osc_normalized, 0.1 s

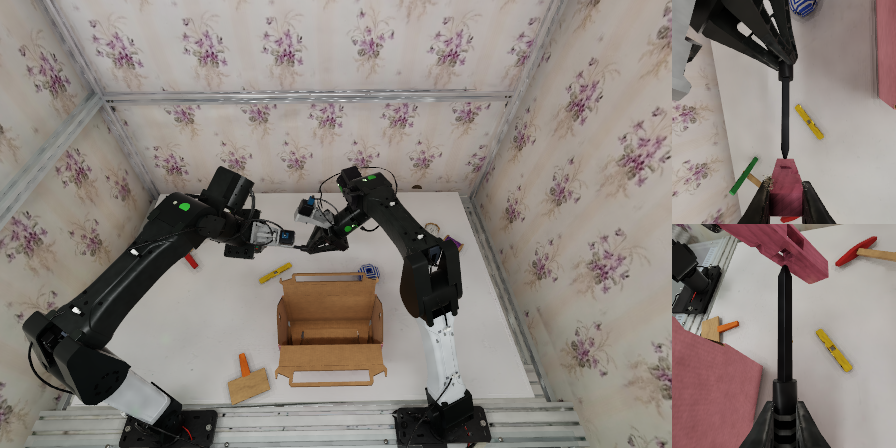R 360 -7 201, -22 75 -62, 97 12 -20, 15. L 328 100 274, 44 -31 -84, -86 11 -50, 22. Camera -141 -57 885, 65 -1 -76, -1 -100 1

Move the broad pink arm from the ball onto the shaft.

[0.000, 0.000, 0.000, 0.000, 0.000, 0.000, 1.00, 0.002, -0.014, -0.007, 0.000, 0.000, 0.000, 1.00]
